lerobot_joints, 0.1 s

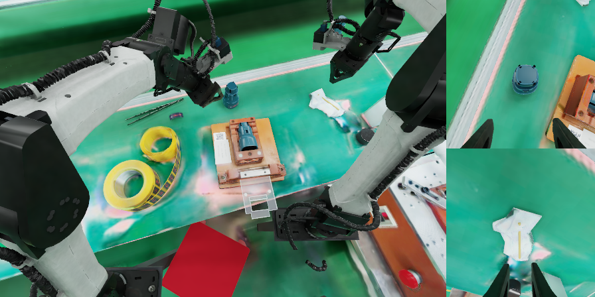R joints -14 118 102 -73 -2 -58, 351 -444 106, 3 2 -100, 48 -88 0, 23. L joints -18 122 97 -33 24 31, 405 -94 109, 19 -61 -77, -95 -31 1, 61. Camera 51 -18 559, 36 -11 -93, -28 -96 1
{"right_j1.pos": -14.3, "right_j2.pos": 118.0, "right_j3.pos": 102.0, "right_j4.pos": -72.9, "right_j5.pos": -1.9, "right_j6.pos": -58.0, "right_grip.pos": 24, "left_j1.pos": -18.2, "left_j2.pos": 121.7, "left_j3.pos": 96.6, "left_j4.pos": -32.7, "left_j5.pos": 23.8, "left_j6.pos": 31.5, "left_grip.pos": 65}

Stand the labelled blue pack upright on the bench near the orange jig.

{"right_j1.pos": -14.3, "right_j2.pos": 118.0, "right_j3.pos": 102.0, "right_j4.pos": -72.9, "right_j5.pos": -1.9, "right_j6.pos": -58.0, "right_grip.pos": 25, "left_j1.pos": -18.3, "left_j2.pos": 119.8, "left_j3.pos": 96.7, "left_j4.pos": -33.5, "left_j5.pos": 25.0, "left_j6.pos": 31.9, "left_grip.pos": 66}
